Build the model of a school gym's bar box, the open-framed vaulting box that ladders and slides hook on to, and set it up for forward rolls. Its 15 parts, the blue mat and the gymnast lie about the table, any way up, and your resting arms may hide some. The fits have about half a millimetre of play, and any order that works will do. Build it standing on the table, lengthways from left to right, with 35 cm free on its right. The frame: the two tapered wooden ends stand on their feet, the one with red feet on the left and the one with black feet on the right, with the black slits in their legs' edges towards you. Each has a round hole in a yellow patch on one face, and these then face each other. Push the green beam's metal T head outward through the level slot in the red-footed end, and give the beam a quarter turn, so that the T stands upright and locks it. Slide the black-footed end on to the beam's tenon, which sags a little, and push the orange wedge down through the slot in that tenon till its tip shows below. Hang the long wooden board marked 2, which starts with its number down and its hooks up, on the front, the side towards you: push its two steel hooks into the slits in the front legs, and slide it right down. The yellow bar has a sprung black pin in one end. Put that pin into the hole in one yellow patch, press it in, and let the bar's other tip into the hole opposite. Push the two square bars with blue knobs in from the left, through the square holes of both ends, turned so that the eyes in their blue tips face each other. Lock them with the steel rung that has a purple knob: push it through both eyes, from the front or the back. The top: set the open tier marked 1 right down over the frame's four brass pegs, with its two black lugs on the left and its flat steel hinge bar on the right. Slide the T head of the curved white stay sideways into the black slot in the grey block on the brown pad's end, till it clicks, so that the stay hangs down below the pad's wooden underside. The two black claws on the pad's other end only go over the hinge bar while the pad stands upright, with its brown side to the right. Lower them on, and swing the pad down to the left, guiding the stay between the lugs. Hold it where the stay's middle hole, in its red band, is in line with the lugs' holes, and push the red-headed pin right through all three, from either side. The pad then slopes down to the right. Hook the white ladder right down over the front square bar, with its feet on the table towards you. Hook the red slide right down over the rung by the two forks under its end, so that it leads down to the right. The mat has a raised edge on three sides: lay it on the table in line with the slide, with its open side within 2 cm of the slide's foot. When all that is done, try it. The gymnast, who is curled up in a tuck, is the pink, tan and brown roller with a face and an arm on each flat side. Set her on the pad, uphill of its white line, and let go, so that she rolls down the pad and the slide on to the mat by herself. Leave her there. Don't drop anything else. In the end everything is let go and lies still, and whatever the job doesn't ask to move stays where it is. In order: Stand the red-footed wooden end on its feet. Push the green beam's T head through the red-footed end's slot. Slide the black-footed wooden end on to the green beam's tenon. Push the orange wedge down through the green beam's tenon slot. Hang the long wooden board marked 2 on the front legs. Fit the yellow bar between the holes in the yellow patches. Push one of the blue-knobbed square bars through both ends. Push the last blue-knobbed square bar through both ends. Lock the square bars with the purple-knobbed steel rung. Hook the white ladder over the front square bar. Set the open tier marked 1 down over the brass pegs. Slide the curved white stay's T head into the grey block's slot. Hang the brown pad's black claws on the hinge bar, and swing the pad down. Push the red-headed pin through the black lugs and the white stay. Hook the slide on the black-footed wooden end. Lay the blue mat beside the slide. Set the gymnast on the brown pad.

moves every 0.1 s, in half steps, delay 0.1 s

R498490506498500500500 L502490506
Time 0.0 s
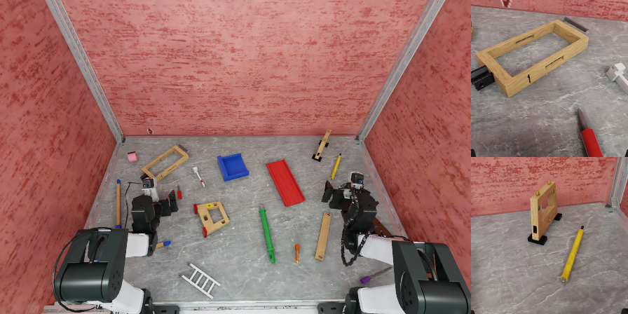C550 R597686377510526596599502489095 L434699372496540592599492508095

R495480512496498500500 L503478512496500500500
R489456519492496502500 L507452520494502500500
R486426527492496502500 L508418531494502500500
R479408523486494503500 L512396529490502499500
R471416510478492503500 L517400515482504499500
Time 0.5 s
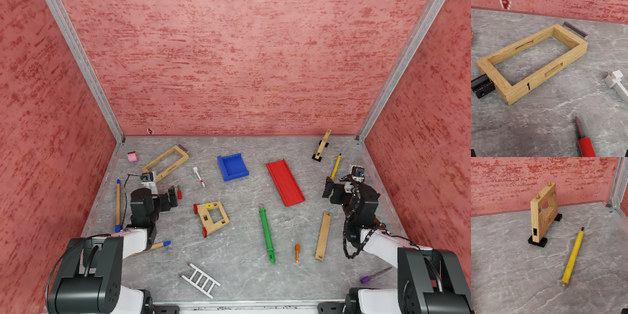C550 R597680380510530595599502489095 L434692375496542591599492508095

R466436490466492504500 L516416493470504500500
R465450474458492504500 L515430475462502500500
R466458458452492503500 L517436455456502500500
R467460444450492503500 L517436441454502501500
R470468428448492503500 L514442425454502501500
